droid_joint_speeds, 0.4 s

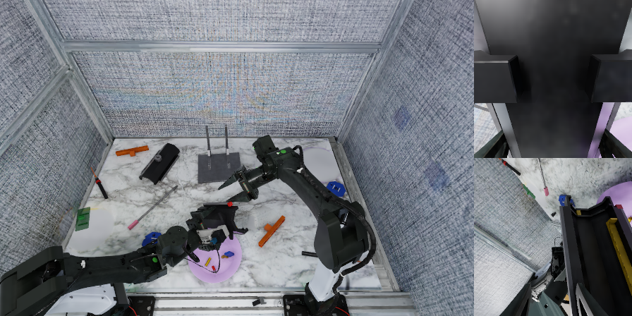R joints 24 100 88 -60 -60 64, 281 -25 233, -19 86 -48, -58 -49 -65, 47. L joints -60 74 22 37 -15 41, 225 4 157, 70 -68 -24, -61 -39 -68, 84. Camera -126 -51 887, 65 -1 -76, -1 -100 1

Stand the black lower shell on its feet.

[0.00, -0.01, -0.02, 0.01, 0.00, 0.01, 0.51, 0.00, -0.01, 0.00, 0.05, 0.00, 0.01, 0.55]
